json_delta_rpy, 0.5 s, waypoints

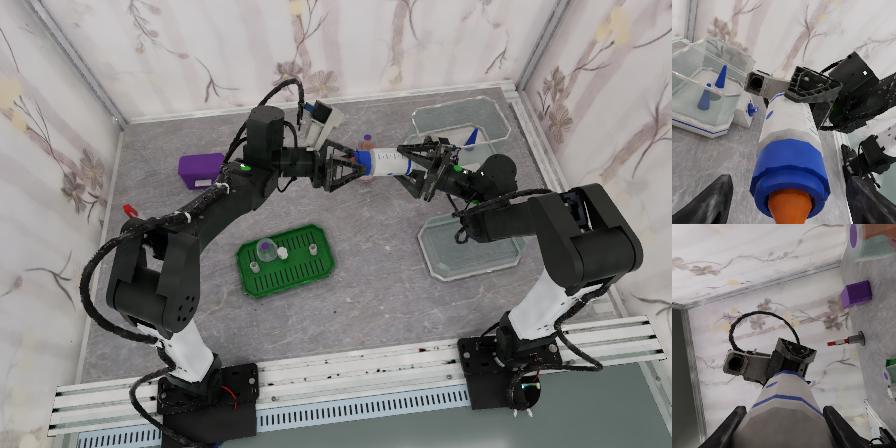R 360 -122 223, 46 88 10, -18 21 -96, 53. L 354 -31 241, 3 -98 -21, -87 -13 48, 76. Camera -108 42 872, 46 -3 -89, -11 -99 -2

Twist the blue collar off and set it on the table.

{"right": {"position": {"x": 0.0, "y": 0.0, "z": -0.1}, "grip": 0.43}, "left": {"position": {"x": 2.1, "y": -6.3, "z": -2.1}, "rotation": {"roll": 0.2, "pitch": 0.3, "yaw": 1.1}}}
